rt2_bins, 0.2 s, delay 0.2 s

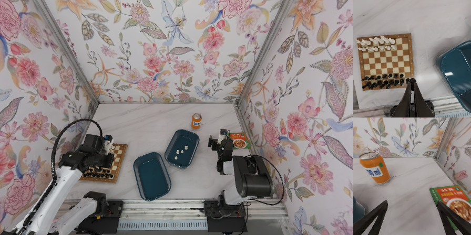R 369 -328 89, 94 -10 -34, -9 -99 4, 95. L 199 272 151, 41 -7 -91, -16 -99 0, 7. Camera -120 -60 882, 63 -1 -77, 0 -100 1

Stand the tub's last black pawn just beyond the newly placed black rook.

0 128 128 128 128 128 128 0 127 132 117 129 129 134 245
